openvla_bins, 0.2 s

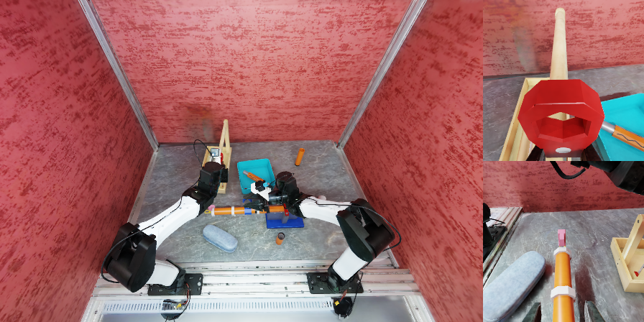R 22 168 810, -97 17 18, -2 -76 65, 36. L -98 13 849, 8 -51 86, 100 7 -5, 27. Camera 888, 0 -64 -77

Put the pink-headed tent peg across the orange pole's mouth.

128 128 128 128 128 128 97 128 134 135 128 127 127 0
